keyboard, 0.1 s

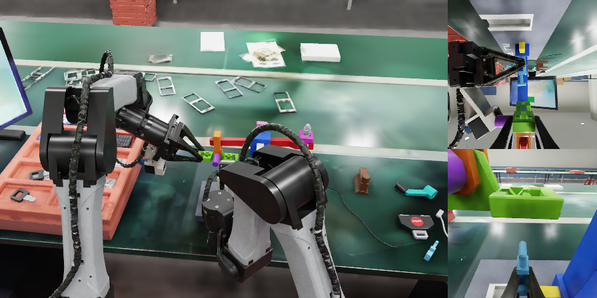R 15 649 641, 10 12 99, 99 -3 -10, 9. L -57 569 658, 85 51 -10, 12 0 99, 24. Camera 730, 0 64 76, 100 0 0

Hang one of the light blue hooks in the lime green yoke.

R> r4 x9 L> x24
